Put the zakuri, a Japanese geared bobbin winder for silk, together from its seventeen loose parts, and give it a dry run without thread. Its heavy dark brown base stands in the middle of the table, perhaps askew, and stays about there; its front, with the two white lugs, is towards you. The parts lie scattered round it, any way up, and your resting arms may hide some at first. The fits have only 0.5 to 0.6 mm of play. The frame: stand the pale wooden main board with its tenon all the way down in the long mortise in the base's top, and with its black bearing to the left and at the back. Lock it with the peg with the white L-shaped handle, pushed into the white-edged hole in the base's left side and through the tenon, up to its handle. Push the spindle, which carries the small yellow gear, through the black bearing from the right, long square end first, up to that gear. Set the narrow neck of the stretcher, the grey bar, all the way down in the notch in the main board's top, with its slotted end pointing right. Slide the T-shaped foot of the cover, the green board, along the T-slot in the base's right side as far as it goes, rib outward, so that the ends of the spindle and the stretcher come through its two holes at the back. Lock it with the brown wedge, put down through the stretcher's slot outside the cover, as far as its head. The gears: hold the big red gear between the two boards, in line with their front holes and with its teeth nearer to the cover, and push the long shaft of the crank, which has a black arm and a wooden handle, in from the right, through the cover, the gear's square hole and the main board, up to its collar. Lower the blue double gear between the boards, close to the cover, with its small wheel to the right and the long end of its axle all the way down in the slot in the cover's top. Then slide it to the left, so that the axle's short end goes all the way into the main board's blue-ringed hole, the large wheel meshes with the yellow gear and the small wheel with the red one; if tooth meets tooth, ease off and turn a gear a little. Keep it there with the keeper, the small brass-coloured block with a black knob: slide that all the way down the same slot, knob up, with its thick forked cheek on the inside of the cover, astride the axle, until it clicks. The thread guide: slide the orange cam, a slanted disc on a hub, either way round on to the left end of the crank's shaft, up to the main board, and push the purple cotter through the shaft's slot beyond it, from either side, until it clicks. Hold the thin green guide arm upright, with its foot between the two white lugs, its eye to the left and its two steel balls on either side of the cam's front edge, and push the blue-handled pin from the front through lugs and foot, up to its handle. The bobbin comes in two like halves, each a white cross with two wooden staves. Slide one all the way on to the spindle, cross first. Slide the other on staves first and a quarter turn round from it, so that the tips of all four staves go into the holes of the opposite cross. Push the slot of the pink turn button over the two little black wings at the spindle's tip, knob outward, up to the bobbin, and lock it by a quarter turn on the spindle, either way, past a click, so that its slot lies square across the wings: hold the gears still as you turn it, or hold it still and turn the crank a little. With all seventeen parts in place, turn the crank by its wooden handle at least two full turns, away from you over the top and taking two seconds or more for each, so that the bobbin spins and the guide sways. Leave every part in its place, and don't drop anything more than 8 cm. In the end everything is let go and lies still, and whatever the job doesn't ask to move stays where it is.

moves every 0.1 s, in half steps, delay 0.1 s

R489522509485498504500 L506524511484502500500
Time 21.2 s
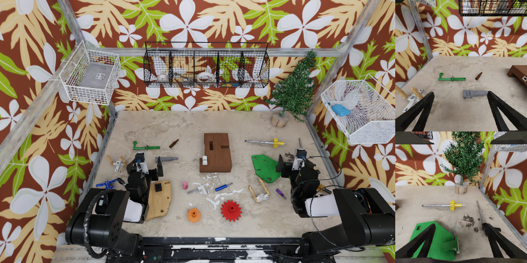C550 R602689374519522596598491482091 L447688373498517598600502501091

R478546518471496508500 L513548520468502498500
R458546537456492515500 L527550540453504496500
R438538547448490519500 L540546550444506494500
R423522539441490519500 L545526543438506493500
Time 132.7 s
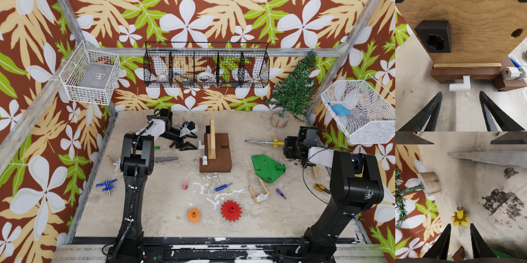C550 R607704402495572569495569427034 L500703401586552496496499400063

R501498502
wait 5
R494510515502498499500
R490522529503496500500
R489530537
R489530537
R488522536
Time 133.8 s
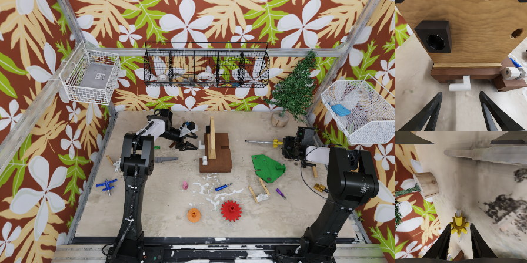C550 R607708405494573568496568427034 L500703401586552496496499400063

R492518535502498499500
R494508525
R494502515
R494498505
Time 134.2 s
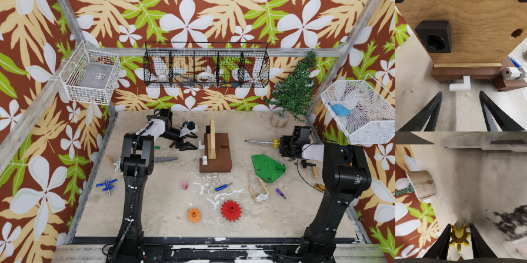C550 R606712410494573569496568427034 L500703401586551497496500400063

R494498502
R494498502
R494498502
R494498502
hold
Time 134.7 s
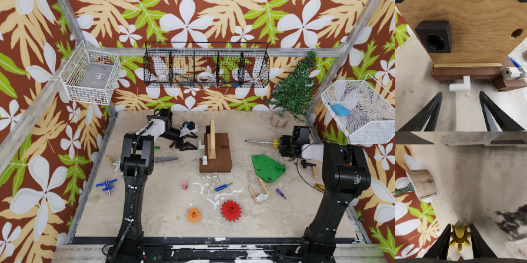C550 R605712410493572569497569427034 L500703401586551497496500400063

hold
hold
R503500500500502500466
R503500500500500500466
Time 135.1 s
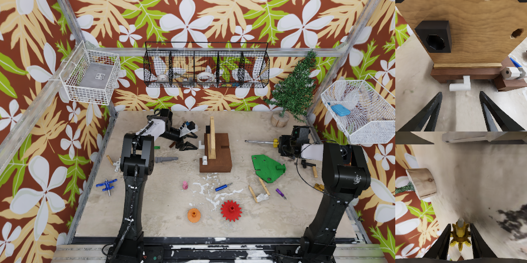C550 R605711410493572569497569428025 L500703401586551497496500400063

R502500499500500500486
R501506494498500501487
R502504496500500500487
R502504496
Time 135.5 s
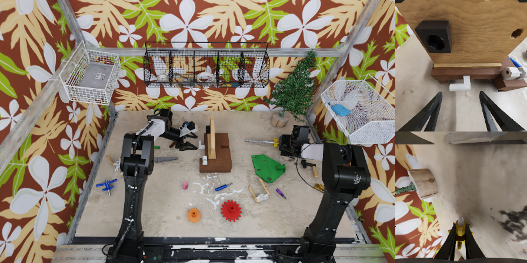C550 R605711411493572569497569428014 L500703401586551497496500400063

R502504496
R502504496
R500504497
hold
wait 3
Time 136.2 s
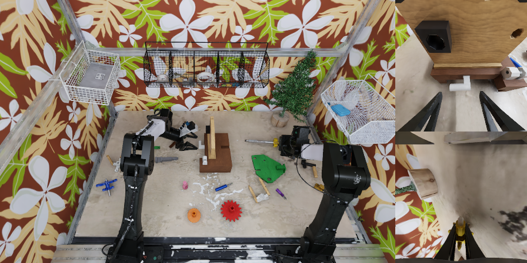C550 R605711411493571570497570428014 L500703401586551497496500400063

hold
hold
hold
hold
R500502497
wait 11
R499488493496500501490 L499490498478488498500
R498474488493500501490 L497478497455474498500
R485432510508498501490 L495454494427458495500
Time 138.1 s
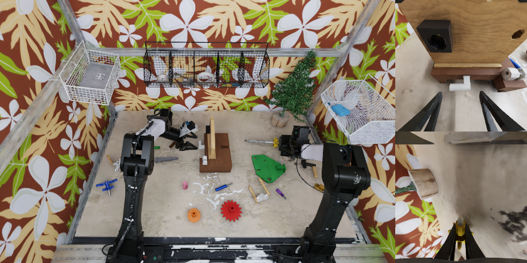C550 R605711410493572569497569428014 L500702401586551496499495400063

R474388534530496502490 L494428489405446494500
R433360551557488503490 L492408486393438491500
R397336560576482505490 L490396485384434490500
R367336545586478511490 L491394482379432487500
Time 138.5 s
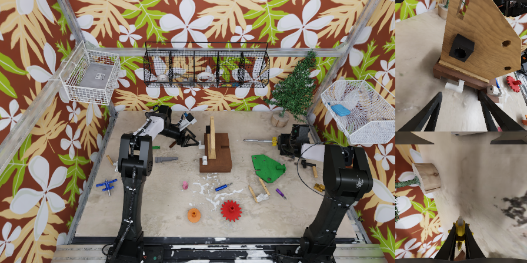C550 R600706410491569572500572431014 L500694400587549497523456413063

R359340532588476514490 L491396479376432487500
R372354516579480519490 L492400481386438486500
R381362506572484519490 L492404483396444486500
R398372507559488519490 L494420489423458487500
